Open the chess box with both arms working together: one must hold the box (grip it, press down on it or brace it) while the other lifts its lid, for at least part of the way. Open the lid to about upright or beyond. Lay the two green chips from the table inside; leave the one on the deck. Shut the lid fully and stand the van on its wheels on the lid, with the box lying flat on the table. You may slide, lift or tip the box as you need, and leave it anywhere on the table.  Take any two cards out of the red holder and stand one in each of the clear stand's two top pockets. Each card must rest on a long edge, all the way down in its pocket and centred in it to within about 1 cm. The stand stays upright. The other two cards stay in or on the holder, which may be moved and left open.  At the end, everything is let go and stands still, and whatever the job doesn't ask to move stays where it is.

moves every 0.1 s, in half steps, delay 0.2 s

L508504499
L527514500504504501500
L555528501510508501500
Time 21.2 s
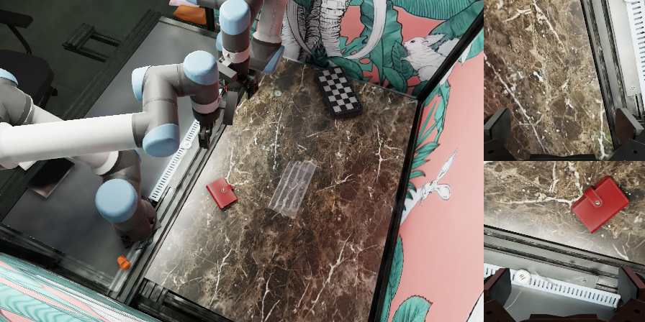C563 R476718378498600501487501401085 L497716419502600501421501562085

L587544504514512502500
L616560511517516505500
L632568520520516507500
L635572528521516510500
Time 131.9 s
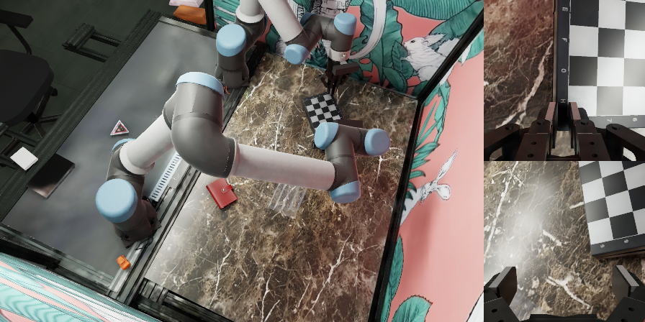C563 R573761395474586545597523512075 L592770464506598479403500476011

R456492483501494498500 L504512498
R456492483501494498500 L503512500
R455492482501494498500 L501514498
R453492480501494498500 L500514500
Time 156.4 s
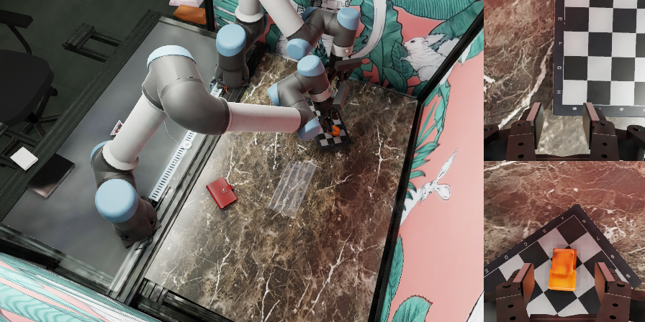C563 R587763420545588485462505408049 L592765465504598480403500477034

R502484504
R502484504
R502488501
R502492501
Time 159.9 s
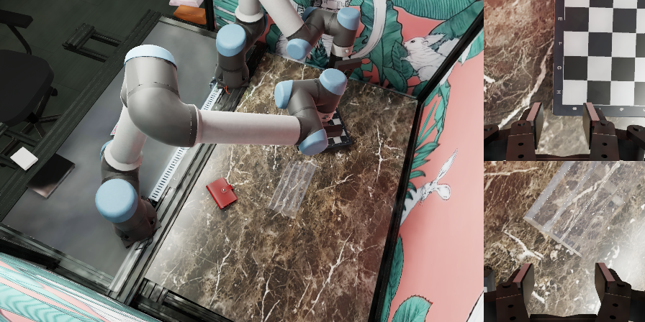C563 R556753389490599486403488480049 L592765465504598480403500477034

R497496495
R500496497
R500496497
R501496498
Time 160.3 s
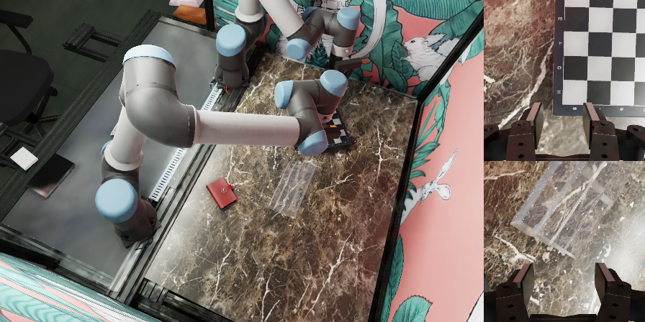C563 R554752388488598486402486484049 L592765465504598480403500477034

R503496500
hold
hold
hold
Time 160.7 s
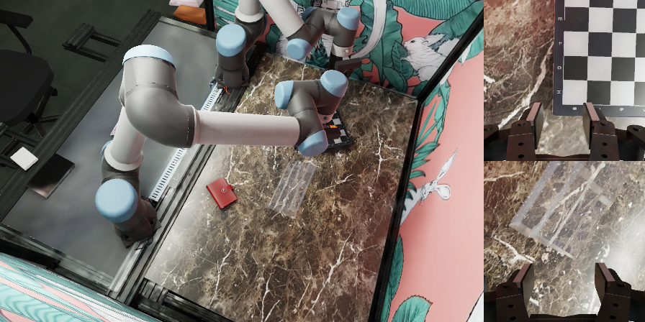C563 R554752388488598487402486484049 L592765465504598480403500477034

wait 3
R498502499500502500500
R497502495500506500500
R494502489501514498500
R490502481503524500500
R485500471504534501500
R482500463504544501500
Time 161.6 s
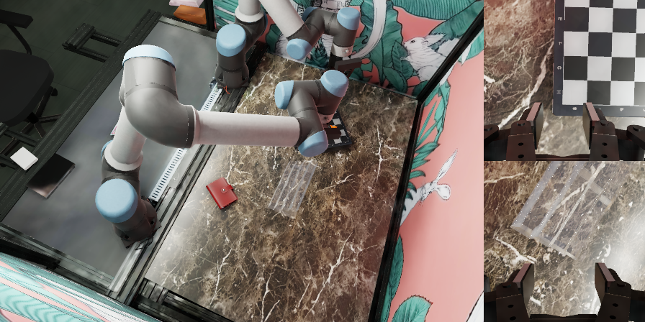C563 R554752387488598487402486486049 L592765465504598480403500477034

R477500456505554504500
R473500449505564504500
R467500444505572507500
R462500440506580508500
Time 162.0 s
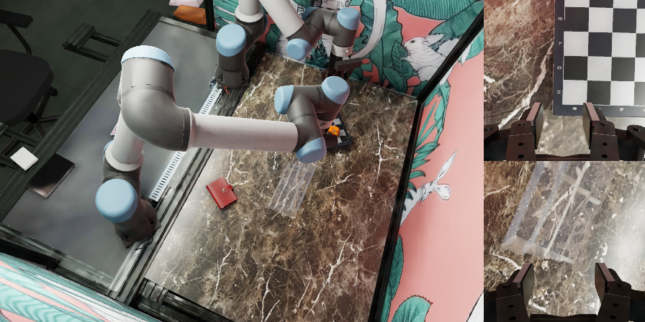C563 R553752383486599491401486503049 L592765465504598480403500477034

R458498436505588510500
R455498434506596511500
R453498432505602512500
R449496431505608515500
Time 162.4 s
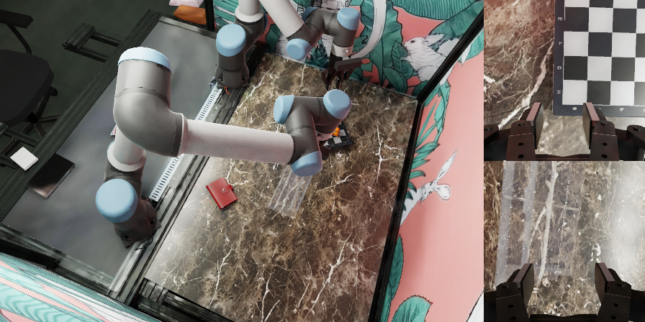C563 R549751376482598499407483534049 L592765465504598480403500477034

R447496433505612518500
R443494434506616521500
R442494436504618522500
R442494439504620525500
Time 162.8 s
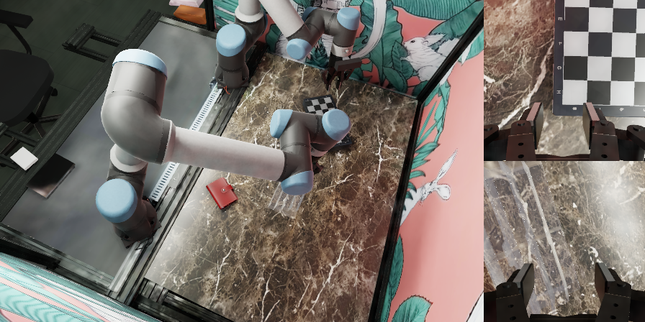C563 R543751368478597510431478569049 L592765465504598480403500477034

R442492441505620528500
R442492444505622531500
R441492449505622534500
R443490453505620537500
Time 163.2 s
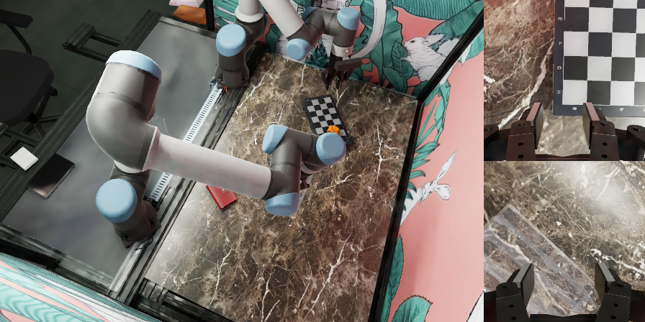C563 R537750361477595523475472593049 L592765465504598480403500477034

R445490457507618538500
R448490460508616539500
R451490462510612540500
R452490466511610542500
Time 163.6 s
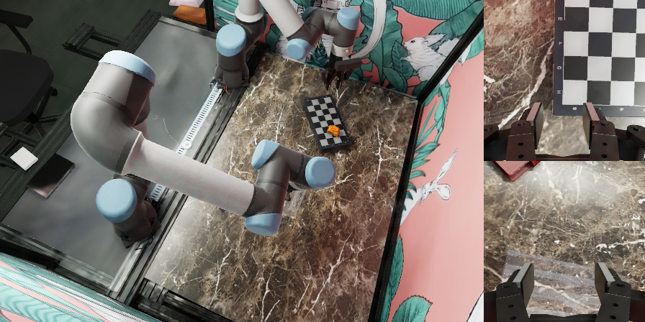C563 R531748355479591536527470591049 L592765465504598480403500477034

R455490469511604542500
R460490473511600542500
R463490476511592542500
R466492478513586540500
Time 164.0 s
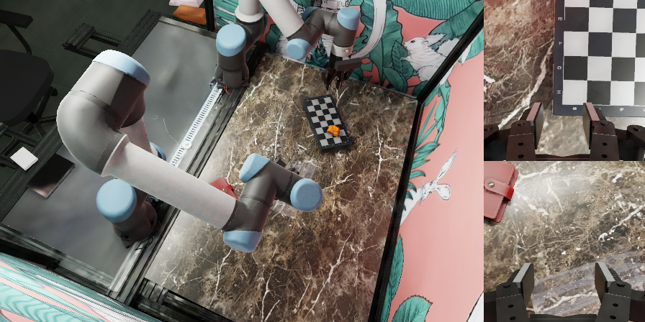C563 R525747351484586548569474568049 L592765465504598480403500477034

R469492481512580537500
R472494483512572535500
R475494486512564532500
R479494490510554528500
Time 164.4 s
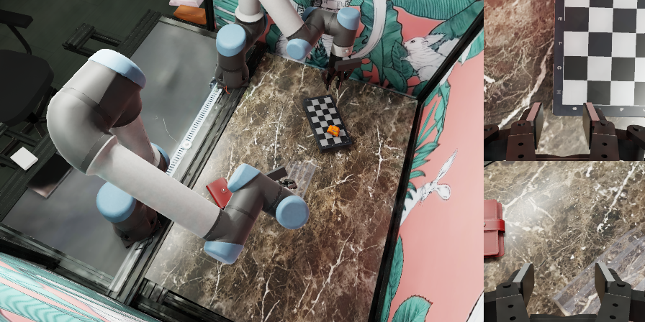C563 R522745348490581557592485537049 L592765465504598480403500477034

R484496491509546524500
R487498494507536519500
R488498495507526514500
R491500498505516510500
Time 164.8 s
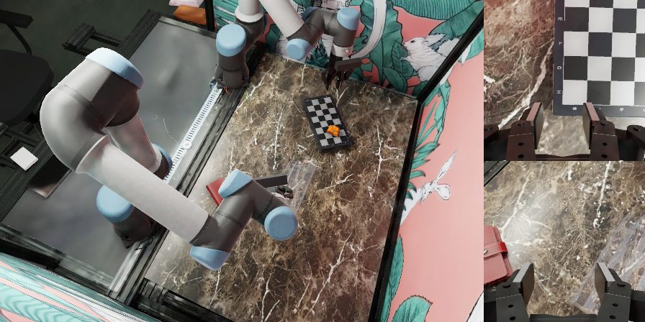C563 R519744346495578562599495513049 L592765465504598480403500477034

R493500499503510505500
R494502500502504504500
R496502502
R496502502
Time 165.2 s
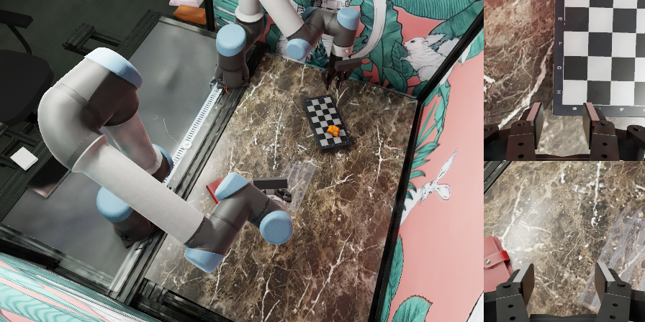C563 R519744346497577564600499505049 L592765465504598480403500477034

R496502502
hold
hold
hold
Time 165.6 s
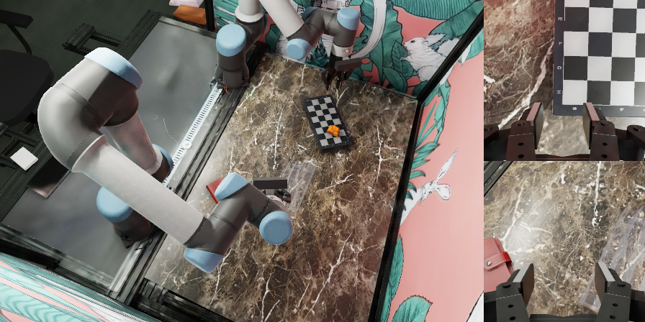C563 R518744346497577564600500504049 L592765465504598480403500477034

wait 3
L500500497
L495502485499496502500
L489504467500492503500
L482506444501488508500
L472510420502482513500
L462514400502478515500
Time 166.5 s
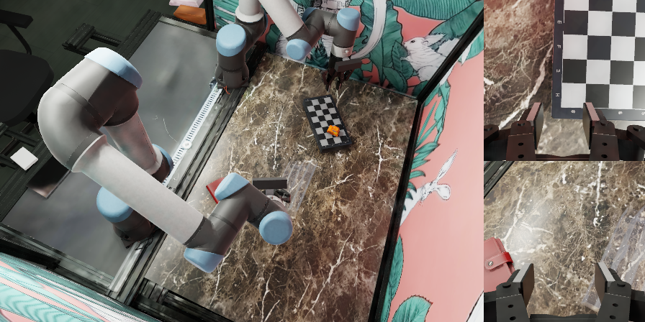C563 R518744346497576564600501505049 L592765463504598480403499475034

L451516380505474518500
L439518367507470519500
L425520355508468521500
L413522347511466521500
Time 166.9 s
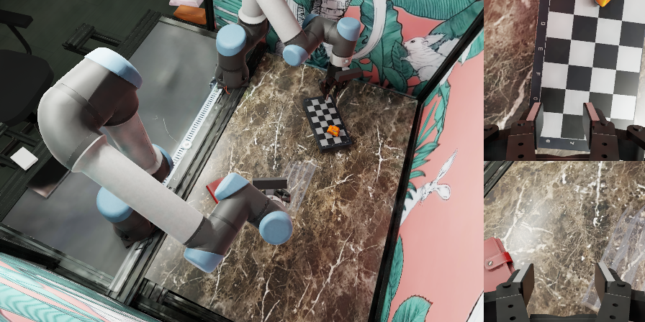C563 R518744346497577564600500505049 L588766452500598481406494467034

L402522345513464522500
L392524347514464520500
L383524352517462520500
L376524359520462517500
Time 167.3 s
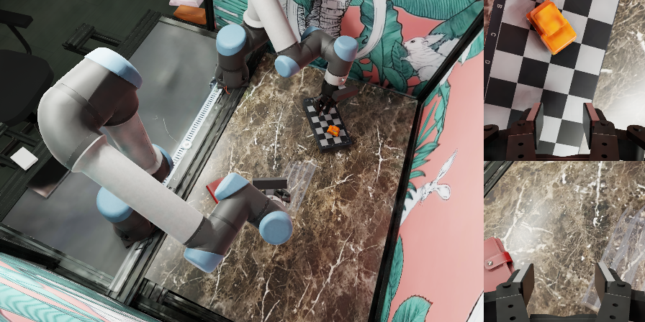C563 R518744346497577564600500505049 L578769434494599485412487454034

L374524368519464514500
L373522381519466511500
L380520395518468510500
L388518410516472509500
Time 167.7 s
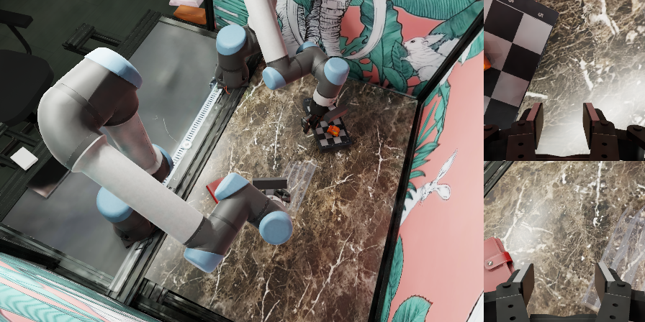C563 R518744346497577564600500505049 L564771417488599490422485440034

L400516426516476506500
L418514442512480505500
L439510457510486504500
L460506473506492502500
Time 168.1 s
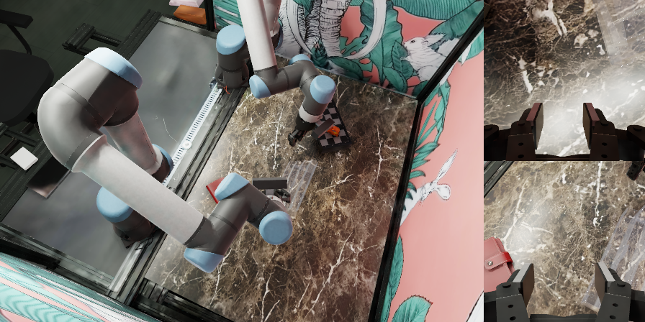C563 R518744346497577564600500505049 L550774406486599496430487430034

L476504485504496501500
L487502491
L494500495
L497500497
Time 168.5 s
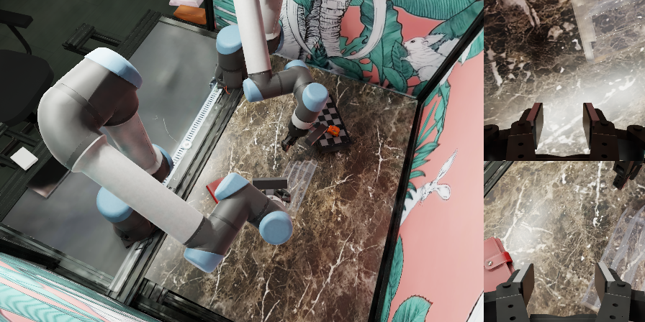C563 R518744346497577564600500505049 L544775402485599498433488426034

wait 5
L498500499
L497500495500496500500
L491500486501490498500
L483500477504484498500
L475498468504476498500
